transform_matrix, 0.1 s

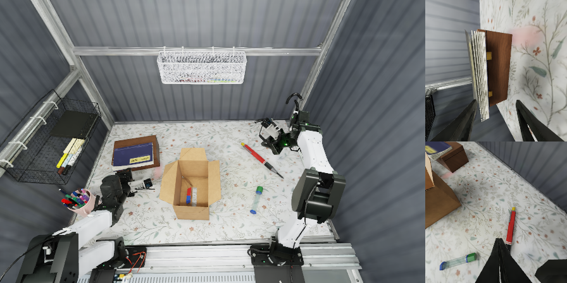R 407 -291 204, 43 56 -71, 79 -61 0, 0. L 319 317 92, 88 6 -46, -46 -8 -89, 61. Camera -128 -49 877, 64 -1 -77, -2 -100 0
right matrix: 0.440 0.789 0.429 0.407 0.560 -0.615 0.555 -0.291 0.702 -0.004 -0.712 0.204; gripper: 0.000
left matrix: 0.089 -0.458 0.885 0.319 -0.995 -0.078 0.060 0.317 0.042 -0.886 -0.463 0.092; gripper: 0.061

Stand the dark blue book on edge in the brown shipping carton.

right matrix: 0.439 0.789 0.431 0.407 0.560 -0.615 0.555 -0.291 0.702 -0.002 -0.712 0.205
left matrix: 0.069 -0.372 0.926 0.330 -0.996 -0.071 0.046 0.316 0.048 -0.926 -0.375 0.117
